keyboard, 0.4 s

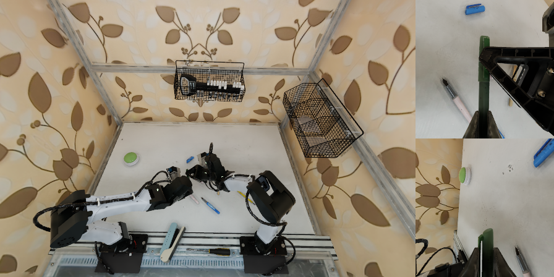R -92 798 422, -84 47 29, 51 85 11, 17. L -88 797 354, 33 73 60, 84 -52 18, 10. Camera 902, 1 77 63, 100 -1 0

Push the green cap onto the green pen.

R> a14 w34 q1 x17 L> d6 s29 q2 x10
